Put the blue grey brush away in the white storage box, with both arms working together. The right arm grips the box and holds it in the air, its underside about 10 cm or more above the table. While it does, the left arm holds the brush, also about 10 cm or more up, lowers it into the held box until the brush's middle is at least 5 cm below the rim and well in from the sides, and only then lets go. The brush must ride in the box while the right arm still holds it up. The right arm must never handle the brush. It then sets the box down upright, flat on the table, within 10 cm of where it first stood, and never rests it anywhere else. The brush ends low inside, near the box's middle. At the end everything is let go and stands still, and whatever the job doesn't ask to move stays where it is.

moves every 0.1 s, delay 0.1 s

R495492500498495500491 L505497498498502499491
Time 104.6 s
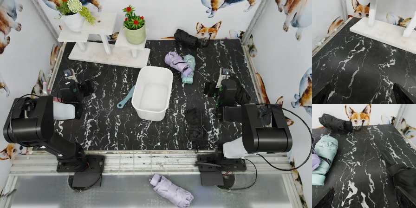C562 R573689383510541590599499489092 L399691385475542587596498528091

R490483500497491501491 L510493497495505499491
R478465501494480501486 L521486494491509498486
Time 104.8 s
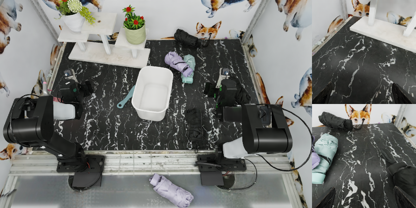C562 R573689382508544589600500491084 L399692384476545586596498528083

R469451503492471502491 L531478494488514497491
R454451502487462500486 L543477491481520497486
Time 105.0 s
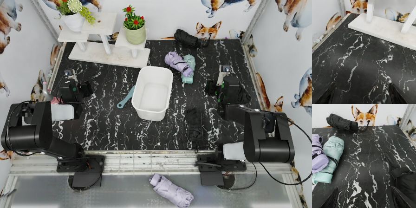C562 R570678385498543590600500502075 L403687383481547586597498523075

R442463496481455499491 L550484485474523497490
R431481492477451497486 L555498477468526499486
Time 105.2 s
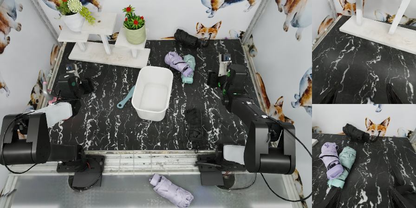C562 R563667388482545587598499520067 L410680384490552585599498513065

R426492489475449495491 L557509470464527501490
R420502488475448493486 L557518466463527503486
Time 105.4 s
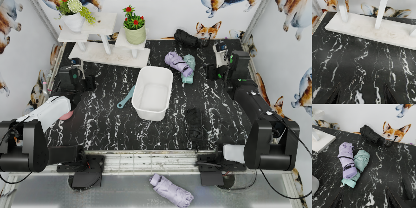C562 R554662391464553577591500542058 L419679382501564577600499500056

R419504487477447492491 L556520465463527505490
R419505487480448491492 L553525467465526507492
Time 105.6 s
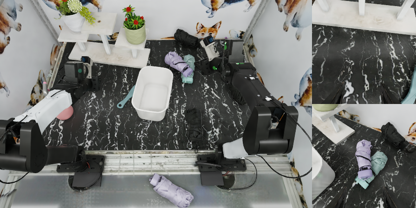C562 R541660393449562559577502564050 L429680378510575565599500486048

R421507487481449490500 L549528467466525508500
R427510485484453489500 L540526470471522509500
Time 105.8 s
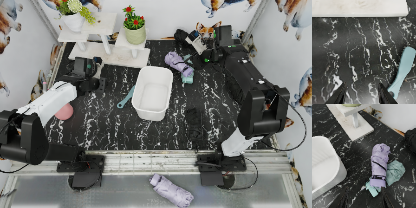C562 R528660396440569541558503581047 L438684375514585551596501472045

R435513484485457489500 L534522473476519509500
R454514480487466490500 L524516479482515507500
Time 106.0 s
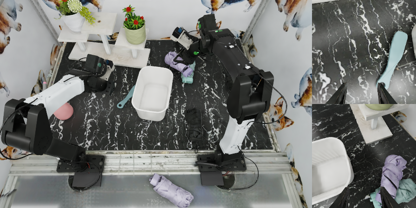C562 R516660398437574524539503592047 L444688371514591538593501462045

R468512480488474492500 L518511484486511506500
R486510477489484495500 L509505490491507504500
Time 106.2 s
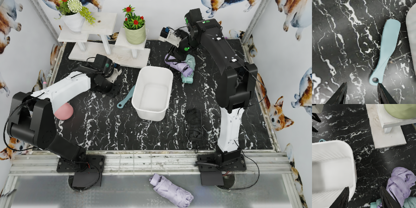C562 R509662398438577513525504597047 L448690369514594530590501456045

R495507479491491497500 L504501493495504502500
R500506481492495499500 L500499496497502501500
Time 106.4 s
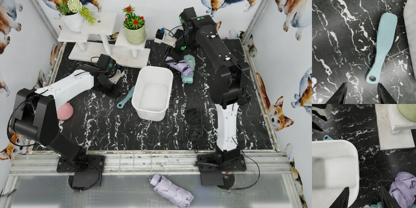C562 R508663396439579507521507598047 L448691368513595527589501454045

R499503486494496500500 L500499497
R498502489495497501500 L501498498
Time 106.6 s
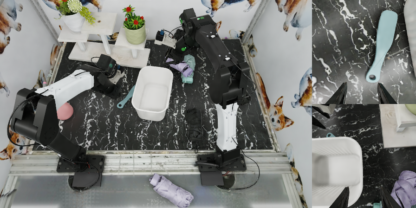C562 R509663395440580506520508598047 L448691368513596527589501454045

R497502491496498501500 L501498498
R497501494497498501500 L501498499
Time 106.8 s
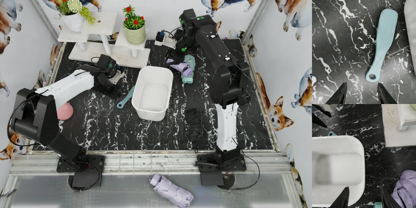C562 R509663394440580504519509598047 L448691367512596526589501454045

R497501496 L501499500
R497501497
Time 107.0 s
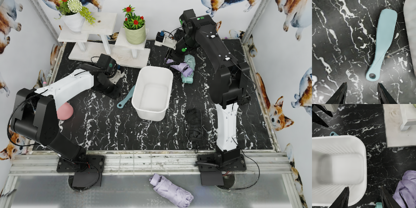C562 R508663393439580503518511598047 L448690367512596526588501453045

R497501499
hold
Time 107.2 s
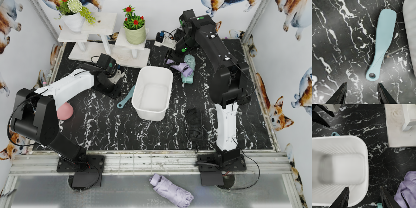C562 R508663393439579501517512598047 L448691367513596525588501453045

hold
hold
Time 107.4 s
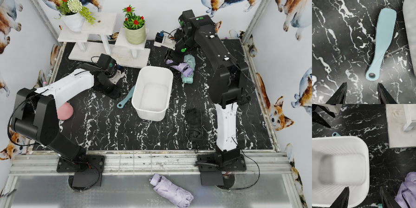C562 R508663393439579501517512598047 L448691367513596525588501453045

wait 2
R494505502 L507503501499502499500
R487510502 L513507501499505498500
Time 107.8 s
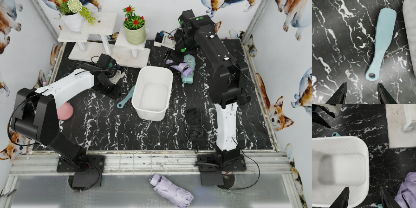C562 R507663393439579501517512598047 L448691367513596525588500453045

R475524504 L523518501497508496500
R467537505500500500500 L530526502496511495500
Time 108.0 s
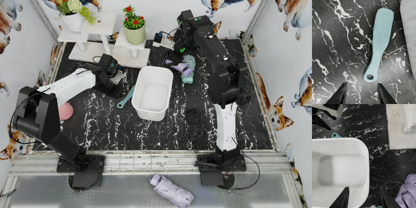C562 R504664393438579501515510598047 L451693367514596522586499450045

R471547506 L526534504497509495500
R478549508 L520536505499506496500
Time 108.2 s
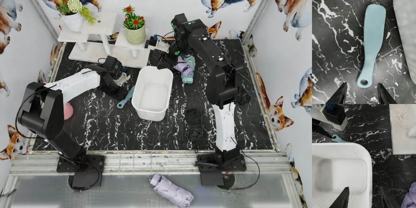C562 R498671392438579498513512598047 L455699366517597517583495445045

R489537510501503499500 L511528506502503497500
R496525512502504499500 L505524503502502498500
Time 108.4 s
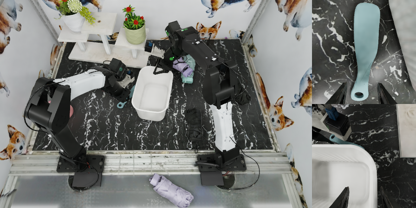C562 R495679392438579497513514598047 L458703368519597517582494444045

R499513511503504499481 L502516500502501499487
R501509507502503499481 L501510499501501499487
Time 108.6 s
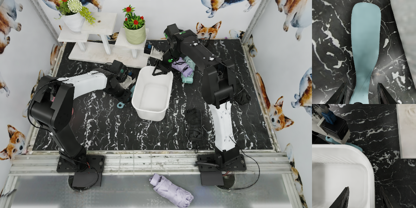C562 R495680394438578499513512598038 L458706369520596518582494443039

R502508504501503498490 L500507497500500499493
R503507503500503498500 L499506496
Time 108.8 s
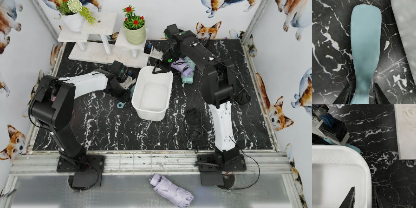C562 R494680394437578499513512598028 L459706369520596519582494443032

R504507502500503498500 L498507495
R504507502500503498500 L498507494
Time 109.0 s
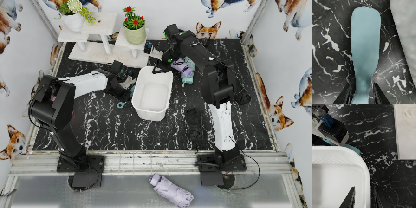C562 R494681394437578500514512598028 L459706369521596519582494443032

R504505502500502498471 L498506495499500501468
R502500502501502498471 L499504497499500500468
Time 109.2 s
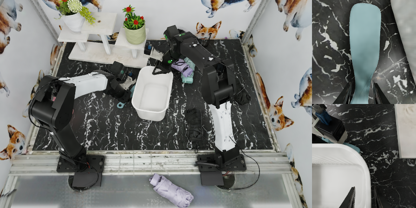C562 R495682394438579499515512598011 L459707368521596518582493443025

R501498502501501499489 L499502499500500500476
R501498502502500499495 L499502498500500500476
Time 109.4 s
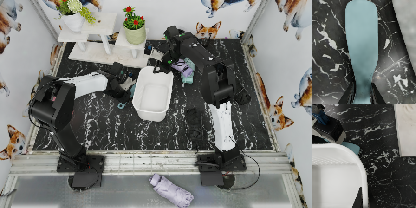C562 R495682394438579499517514598005 L459707368521596518582493443024

R501498502502499499495 L499502499500500500476
R501499502502499499495 L499502499
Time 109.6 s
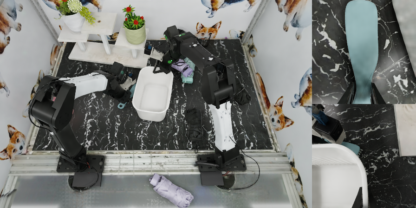C562 R495682394439579499517514598005 L459707368521596519582493443024

R501490502 L495492499
R501482501 L492482499
R502467500500499500495 L488459500
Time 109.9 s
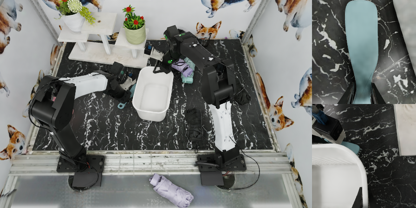C562 R495681394440580500517513598005 L459707368521596518581493442024

R502457498499499501495 L484435500501501500490
R504447490496504502495 L488412503506501498490
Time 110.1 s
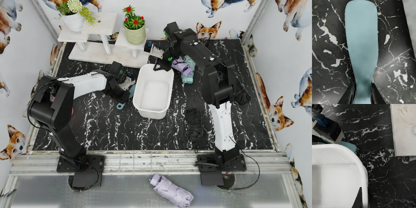C562 R495675397440580504517508598005 L456702367519597515582493443024

R509443479493509503495 L495399503510503496490
R516444469490516502495 L500400496510504496490
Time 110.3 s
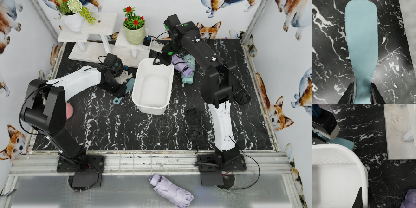C562 R496669396440580505518508598005 L455687370522595522581495442024

R521433464493523503495 L500404491508504497490
R528437458496530505495 L500408488507504497490
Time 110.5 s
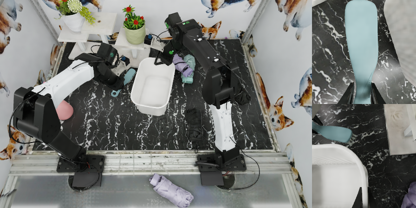C562 R499664393443582507527511596005 L456673371525593527580496440024

R534450454498535506495 L500409487507504497490
R532470460498535506495 L507410481507505497490
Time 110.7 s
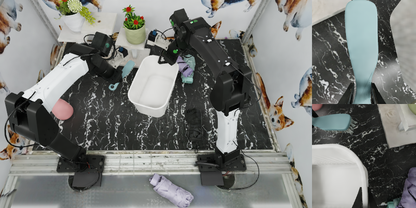C562 R505656383445582515542512590005 L457659371527591531579497439024

R527482471500533506495 L513411475507505497490
R517487486502527507496 L530426463506506497490
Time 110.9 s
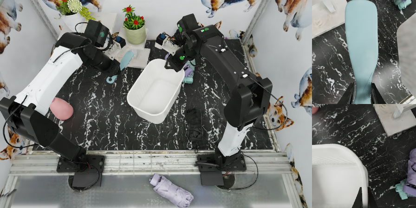C562 R511654376448583523556512582005 L459645370530589535577499436024

R512489492502522507495 L541443455504506498490
R503486499503515507496 L548472451500503500490
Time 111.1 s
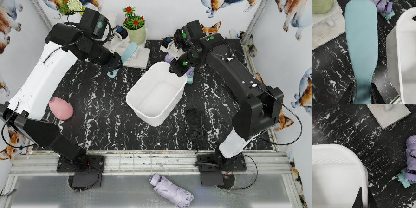C562 R514656373452583528565512575005 L467634363535586537572500431024

R498483502503509507495 L548488453500500501490
R494482502503505507495 L537498466500496501490
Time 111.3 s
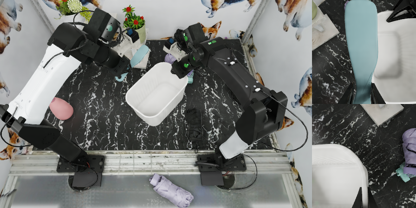C562 R515656374454583531569511572005 L477632353538586533567499426024

R494483501503502507496 L526500479501494500490
R494484500503501507495 L510498494502492500490
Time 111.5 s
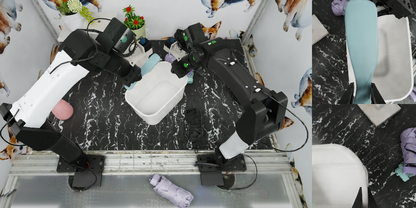C562 R515656374454583532570511571005 L484633347538587531565499424024

R494484499503501507496 L500496504502492500490
R494485499502500506496 L497495507503493499490
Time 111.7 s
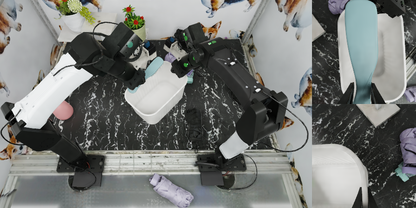C562 R515654374454582533571511570005 L485633346536587532567499426024

R495488498501500505496 L497494506503495499490
R495494498500499504495 L497492505503496498490
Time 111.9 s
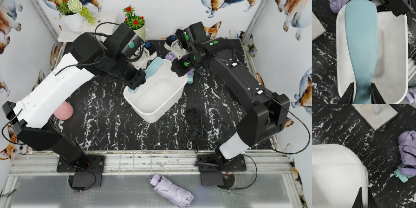C562 R515652374452581535571512570005 L485634346536588532568499427024

R496496499 L497492505503496498490
R497497499 L497492504503497498490
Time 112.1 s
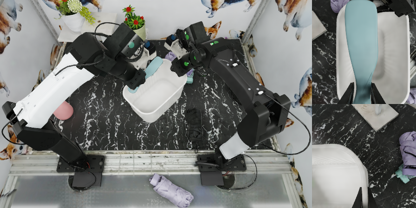C562 R514652374451580534570513570005 L485634347535588533569500428024

R499498499 L498492503503498498490
L498493502503498498490
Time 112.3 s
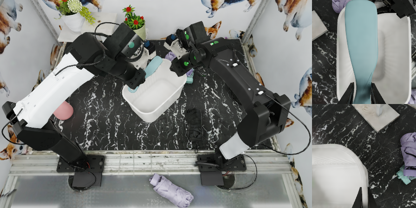C562 R514652374450579534570514570005 L485633347535587534570500428024

L498493501
L498494500
